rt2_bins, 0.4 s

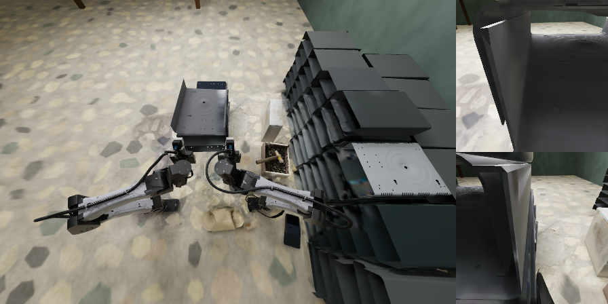R 261 -97 305, 99 1 -16, 1 -100 -2, 6. L 259 107 308, 98 3 -18, 2 -100 -3, 6. Camera -25 -86 853, 41 -1 -91, -2 -100 1

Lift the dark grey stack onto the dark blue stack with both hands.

0 164 129 133 128 127 127 255 165 128 133 128 127 126 255
